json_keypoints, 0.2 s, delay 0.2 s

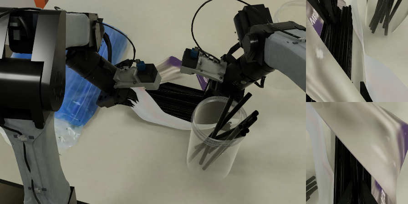R 379 50 65, -2 49 -87, 100 6 1, 15. L 316 183 64, 7 -70 -71, -100 -5 -6, 13. Camera -122 10 752, 54 18 -82, 31 -95 0
{"right": {"points": [381.1, -8.7, 169.7, 361.8, 49.2, 65.0, 396.3, 51.2, 65.4]}, "left": {"points": [306.7, 267.3, 148.9, 299.1, 182.0, 63.3, 332.0, 183.5, 65.1]}}

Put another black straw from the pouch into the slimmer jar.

{"right": {"points": [371.9, -10.8, 163.4, 353.4, 43.7, 57.1, 382.1, 45.2, 56.8]}, "left": {"points": [306.8, 267.4, 149.0, 300.4, 182.2, 63.4, 330.9, 183.6, 65.1]}}
